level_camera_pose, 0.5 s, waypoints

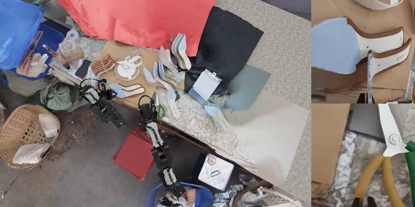R -33 1319 256, 10 87 48, 98 0 -21, 9. L -292 1278 376, 63 70 34, 75 -66 -2, 2. Camera 1344, 0 97 23, 100 0 0
R492830314510587548598500479009 L427819344563570534575434498002

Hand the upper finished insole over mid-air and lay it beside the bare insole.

R489832320516586549596499471000 L427818344564569533574433497000
